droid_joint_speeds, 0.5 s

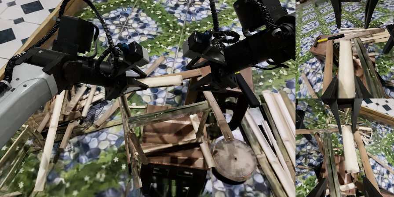R joints 24 91 97 -63 -38 -56, 301 -65 565, 14 73 -67, 99 -4 16, 57. L joints -21 88 79 -38 50 52, 315 54 543, 14 -87 -47, -98 -6 -20, 29. Camera -48 61 961, 59 -3 -80, -6 -100 0

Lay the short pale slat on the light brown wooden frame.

[0.00, -0.01, -0.02, 0.02, 0.00, 0.01, 0.40, 0.00, 0.00, 0.00, -0.01, -0.01, -0.01, 0.74]
